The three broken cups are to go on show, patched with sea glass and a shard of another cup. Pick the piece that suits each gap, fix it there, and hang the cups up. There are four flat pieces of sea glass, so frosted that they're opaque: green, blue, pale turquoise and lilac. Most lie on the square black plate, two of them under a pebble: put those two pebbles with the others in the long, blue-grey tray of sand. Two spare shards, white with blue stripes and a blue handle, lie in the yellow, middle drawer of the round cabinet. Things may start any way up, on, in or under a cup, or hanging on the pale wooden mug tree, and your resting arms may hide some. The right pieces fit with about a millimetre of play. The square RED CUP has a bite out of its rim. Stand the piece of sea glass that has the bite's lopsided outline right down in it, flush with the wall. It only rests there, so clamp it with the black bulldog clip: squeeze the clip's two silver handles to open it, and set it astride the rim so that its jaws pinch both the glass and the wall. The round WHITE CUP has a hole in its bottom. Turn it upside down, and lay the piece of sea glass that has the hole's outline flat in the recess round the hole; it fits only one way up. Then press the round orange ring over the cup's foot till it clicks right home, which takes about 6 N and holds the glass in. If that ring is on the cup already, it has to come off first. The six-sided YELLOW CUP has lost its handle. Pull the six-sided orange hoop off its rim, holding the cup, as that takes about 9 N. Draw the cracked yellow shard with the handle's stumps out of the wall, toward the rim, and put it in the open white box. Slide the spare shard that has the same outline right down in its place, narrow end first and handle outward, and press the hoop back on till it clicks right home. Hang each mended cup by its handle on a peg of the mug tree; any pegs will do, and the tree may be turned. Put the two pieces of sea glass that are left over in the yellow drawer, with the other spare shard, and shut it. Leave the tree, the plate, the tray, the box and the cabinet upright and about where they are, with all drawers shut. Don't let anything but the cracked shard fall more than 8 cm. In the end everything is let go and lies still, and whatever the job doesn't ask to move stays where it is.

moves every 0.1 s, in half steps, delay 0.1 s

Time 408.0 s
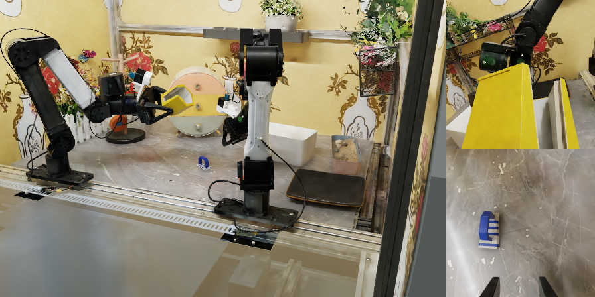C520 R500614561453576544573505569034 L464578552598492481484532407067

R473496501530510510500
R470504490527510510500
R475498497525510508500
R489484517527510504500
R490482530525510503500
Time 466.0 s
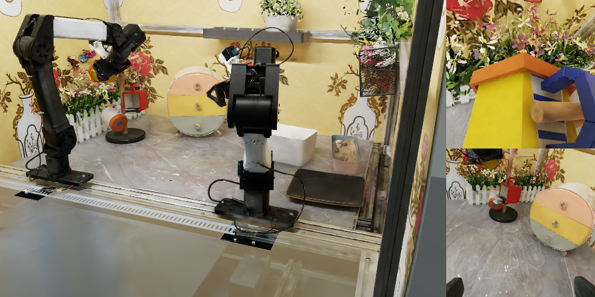C520 R496567555435519574571480568094 L397568623452551572564465568067

L511506514
L507504510
L504502504
L503502503
L503502503
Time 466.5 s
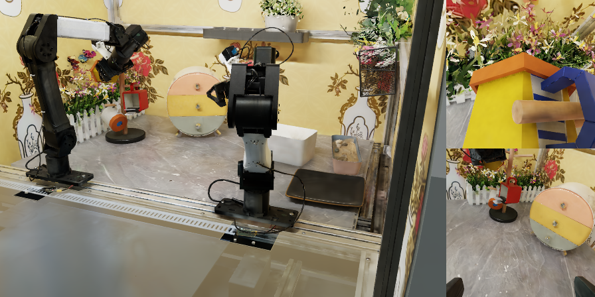C520 R496567555435519574571480568094 L398569625452551572565465568067

L503504503
L503502503
hold
hold
hold
hold
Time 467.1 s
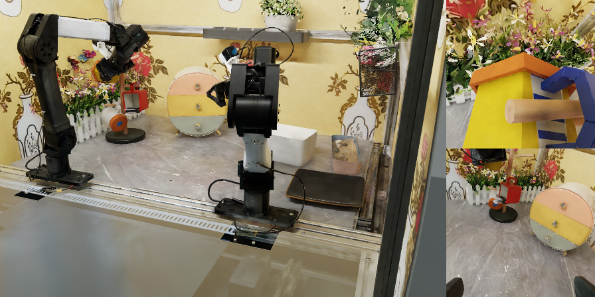C520 R496567555435519574571480568094 L398569625453551572566466567067

L499508499
L499516499
L499516499
L497516497
L496516496
L496516496
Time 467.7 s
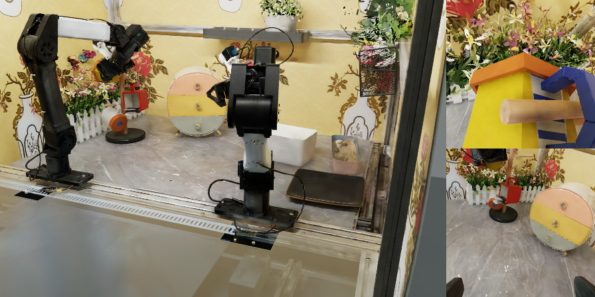C520 R496567555435519574571480568094 L399569626453551572565464567067

L496516496496500504527
L496516493496500504527
L496516493496500504518
L496514493
L497508494
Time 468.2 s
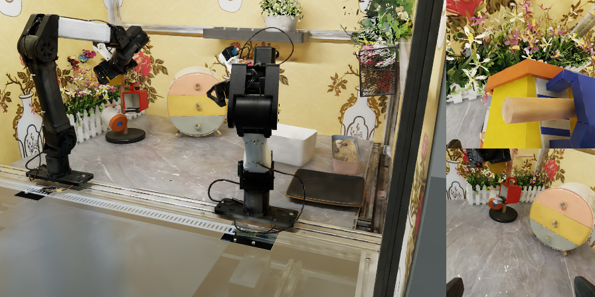C520 R496567555435519574571480568094 L398571626453551572566466567093

L497502497
L511488475500502503500
L525476455
L535470434508508506500
L540462424517514506500
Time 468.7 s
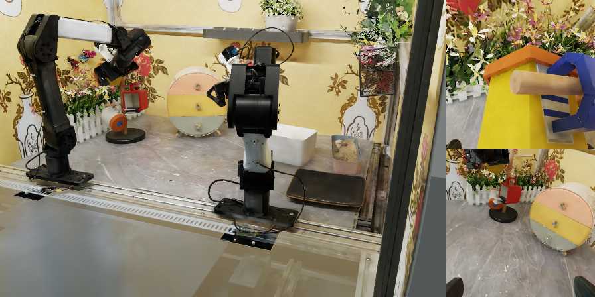C520 R496567555435519574571480568094 L402570621454551573569469565093

L530462428521514507500
L523474429524514510500
L521484439524514513500
L520490446521514513500
L508488466518506507500
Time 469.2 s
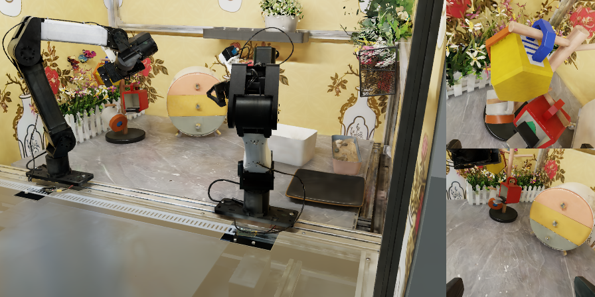C520 R496567555435519574571480568094 L411567607464538585580466549093

L504484473517504506500
L504488476516504504500
L507490473514508506500
L506490475513506504500
L504488479511504503500
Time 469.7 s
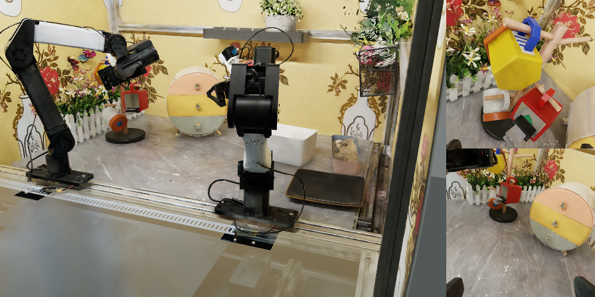C520 R496567555435519574571480568094 L413566602467530590584466542093

L507490482510504501500
L504492482508504503500
L503494480508506503500
L500494483507504504500
L497494489506502503500
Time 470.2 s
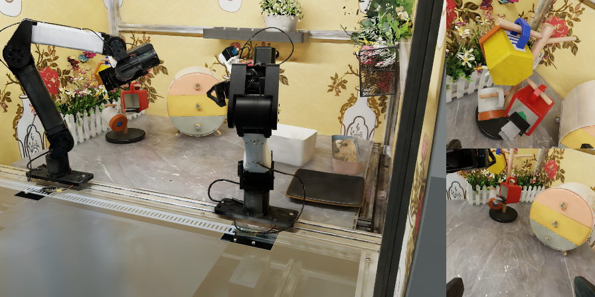C520 R496567555435519574571480568094 L415565599471525592586465537093

L497494494
L496496496
L496496496
L496498496
L497498497
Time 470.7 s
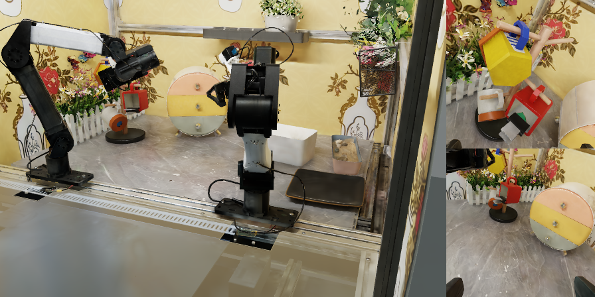C520 R496567555435519574571480568094 L415565599471524593586464536093

L497498497
hold
hold
hold
hold
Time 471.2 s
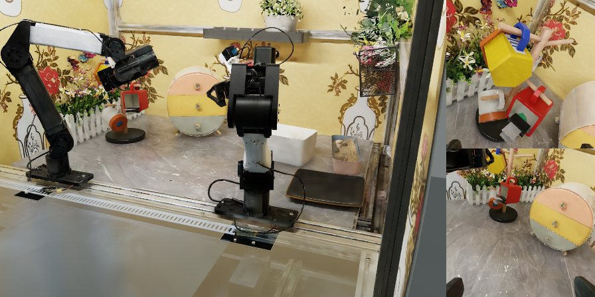C520 R496567555435519574571480568094 L415565599471523593586465536093

hold
hold
hold
hold
hold
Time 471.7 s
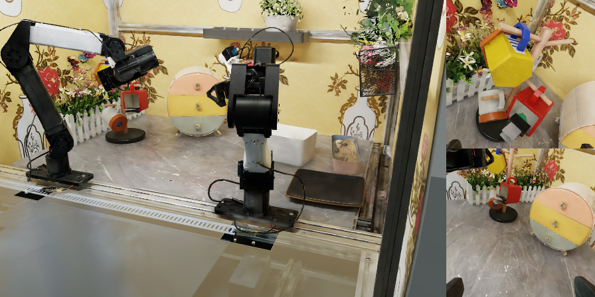C520 R496567555435519574571480568094 L415564599471523593586465536093

hold
hold
hold
hold
hold
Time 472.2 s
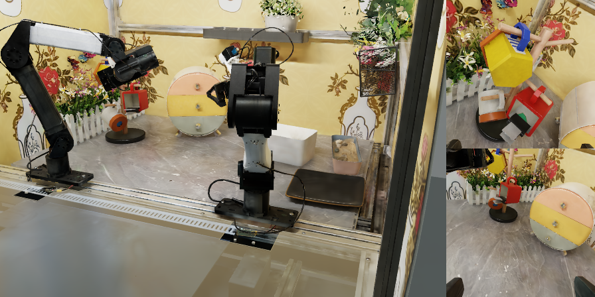C520 R496567555435519574571480568094 L415564599471523593586465536093

done
